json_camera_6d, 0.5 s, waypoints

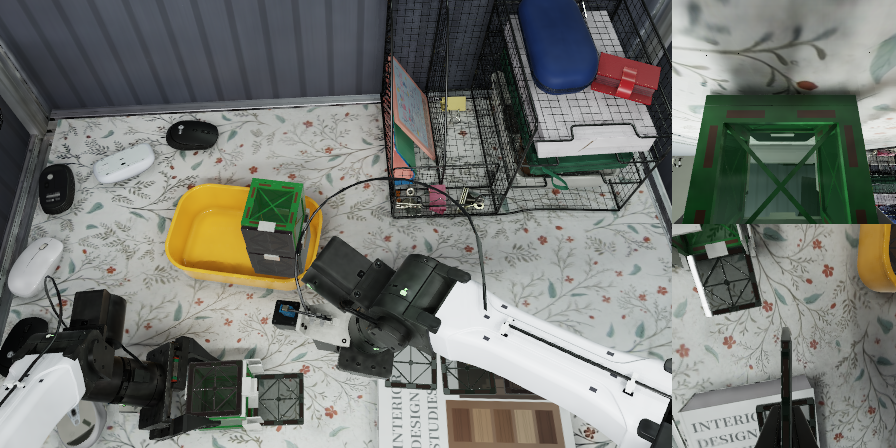R 23 158 750, -21 36 91, 16 -90 40, 6. L -173 237 790, 72 31 62, -5 -87 49, 77. Camera 864, -1 -49 -87
{"right": {"position": [0.023, 0.158, 0.750], "rotation": [-0.965, -0.227, -0.132, 0.158, -0.904, 0.396], "gripper": 0.006}, "left": {"position": [-0.173, 0.237, 0.790], "rotation": [-0.689, 0.383, 0.616, -0.049, -0.872, 0.488], "gripper": 0.077}}

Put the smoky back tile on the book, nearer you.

{"right": {"position": [0.133, 0.164, 0.716], "rotation": [-0.756, -0.627, 0.187, 0.643, -0.765, 0.035], "gripper": 0.000}, "left": {"position": [-0.177, 0.239, 0.793], "rotation": [-0.713, 0.371, 0.594, -0.048, -0.872, 0.487], "gripper": 0.036}}
